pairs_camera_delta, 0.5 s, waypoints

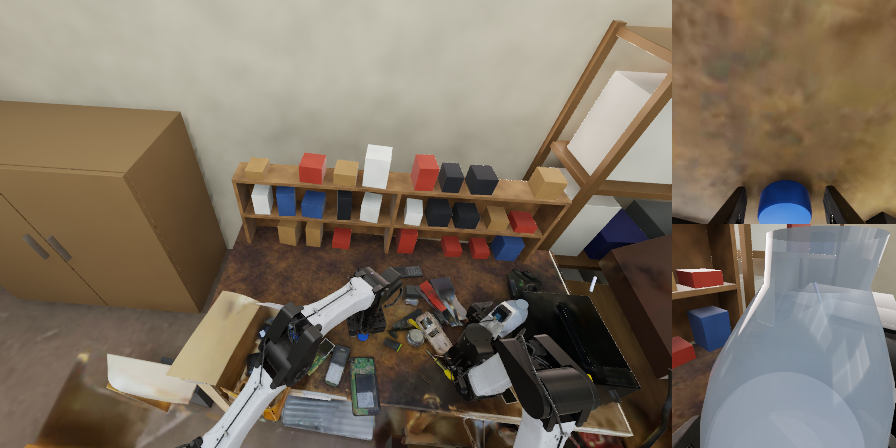R 453 252 841, 82 -39 43, 58 58 -57, 95. L 78 313 910, -3 70 71, 99 -8 12, 51. Camera 881, 3 -70 -72

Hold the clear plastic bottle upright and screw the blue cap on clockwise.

R: position x=+0 y=+0 z=+0 grip=-2 | L: position x=-1 y=+1 z=-5 rotation rx=-0.5 ry=-0.3 rz=+0.4 grip=-1
